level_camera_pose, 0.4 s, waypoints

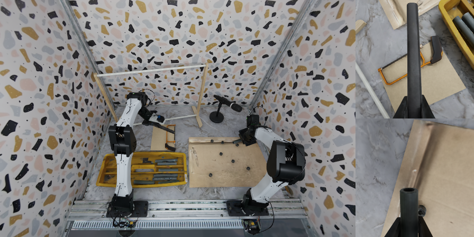R 440 820 509, 14 92 36, 33 30 -90, 19. L -111 735 551, 56 82 -9, -43 19 -88, 14. Camera 894, 1 77 64, 100 -1 0
R610705377514592536533530410019 L472684388556582491457519412014

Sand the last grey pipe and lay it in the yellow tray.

R595694381504578562538556426000 L472684388556582490457519412000
